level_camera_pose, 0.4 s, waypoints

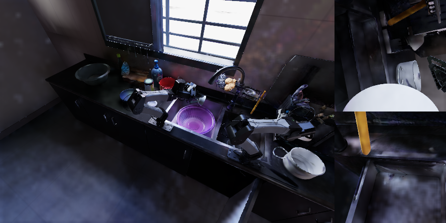R 634 670 533, 19 52 83, 95 13 -30, 92. L 235 654 751, 97 23 -6, 20 -93 -32, 66. Camera 1068, 0 73 69, 100 1 0
R659668383519552583595513470092 L559663438597523494520407468066

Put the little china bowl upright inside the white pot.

R643663394497534594598520496092 L560654431598506483504401488060
